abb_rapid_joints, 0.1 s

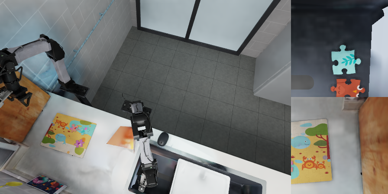R joints -14 77 98 -84 -6 -11, 275 -295 500, 47 1 -88, -1 -100 -2, 92. L joints 32 129 74 -22 8 31, 374 458 114, 25 1 -97, -1 -100 -1, 68. Camera 392 458 1323, -41 -15 -90, -34 94 0
T_ROB_R: MoveAbsJ [-13.8,76.6,98.5,-84.3,-6.1,-11.3], vmax, fine, tool0;
T_ROB_R: g_MoveTo 92.0;
T_ROB_L: MoveAbsJ [31.7,128.9,74.3,-22.0,8.0,31.0], vmax, fine, tool0;
T_ROB_L: g_MoveTo 67.7;

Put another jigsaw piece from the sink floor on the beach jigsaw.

T_ROB_L: MoveAbsJ [31.1,132.9,74.1,-19.3,7.6,30.9], vmax, fine, tool0;
T_ROB_L: g_MoveTo 67.2;
